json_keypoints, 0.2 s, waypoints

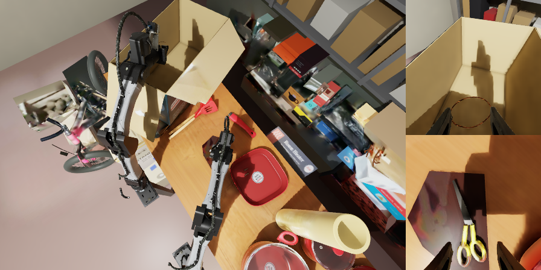R 427 119 54, 24 19 -95, 64 -77 0, 54. L 430 588 375, 70 57 -43, 63 -78 0, 47. Camera 207 -24 1032, 19 27 -94, 81 -58 0
{"right": {"points": [398.4, 95.2, 168.2, 403.4, 146.9, 53.9, 450.8, 90.1, 54.2]}, "left": {"points": [346.3, 519.8, 426.9, 451.4, 562.0, 375.1, 409.4, 613.8, 375.0]}}

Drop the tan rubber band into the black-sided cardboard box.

{"right": {"points": [397.7, 98.2, 157.8, 400.0, 148.8, 43.0, 447.9, 93.3, 42.9]}, "left": {"points": [340.0, 520.3, 441.4, 446.5, 566.8, 398.0, 406.8, 615.4, 398.0]}}
